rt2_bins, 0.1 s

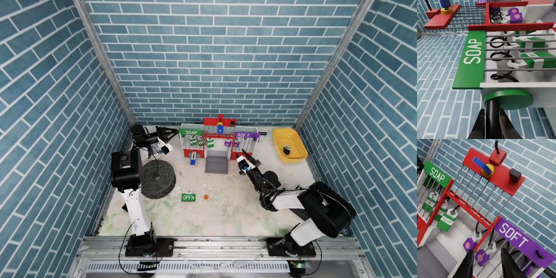R 350 -100 221, 88 45 17, 29 -77 57, 32. L 501 231 204, 35 -94 1, 1 -1 -100, 17. Camera -126 60 893, 64 -1 -77, 0 -100 1

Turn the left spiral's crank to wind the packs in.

0 122 119 130 117 121 134 168 131 128 125 128 129 134 223
